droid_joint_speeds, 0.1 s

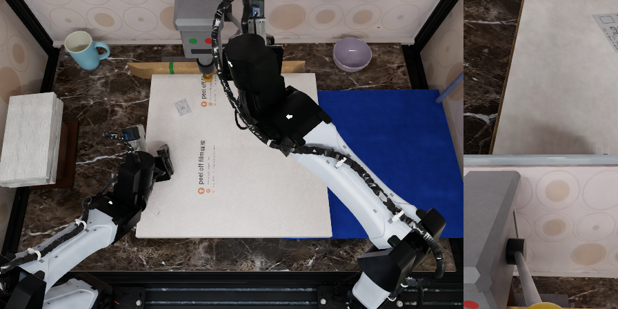R joints 42 104 110 -25 36 12, 459 -39 406, 96 5 -26, 5 -100 -1, 32. L joints -27 78 30 13 -20 -29, 348 189 119, 84 -5 -54, 9 -97 23, 61. Camera -6 -15 942, 39 1 -92, 0 -100 -1

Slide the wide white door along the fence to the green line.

[-0.01, 0.02, 0.06, -0.08, -0.02, 0.05, 1.00, -0.21, 0.16, 0.15, -0.03, -0.17, -0.15, 0.35]
